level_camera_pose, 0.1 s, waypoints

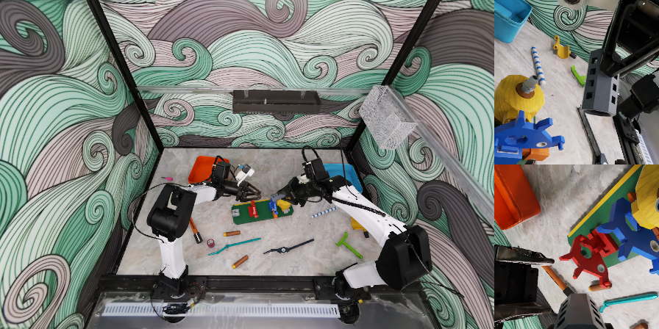R 145 704 435, -64 72 26, 55 67 -49, 29. L 51 735 456, 97 16 -17, -4 -62 -79, 49. Camera 887, 0 76 65, 100 -1 0
R536676359436572526555567451029 L513684364597516483496438421049

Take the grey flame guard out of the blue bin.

R534677358433571523555568452000 L512678362598512482491447416049
